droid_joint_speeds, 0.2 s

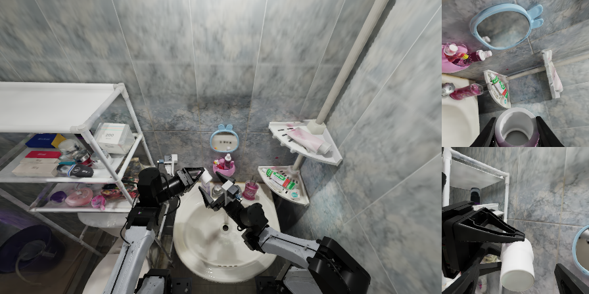R joints 45 76 29 68 -2 -3, 274 54 337, 63 68 37, 72 -70 6, 82. L joints -2 56 51 -5 48 -62, 303 91 348, 63 -77 -13, -20 -31 93, 42. Camera -79 28 867, 71 -2 -71, -1 -100 2

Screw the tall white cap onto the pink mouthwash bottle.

[0.01, 0.05, 0.08, -0.03, 0.01, 0.00, 0.13, 0.00, 0.00, 0.00, 0.00, 0.00, 0.00, 1.00]
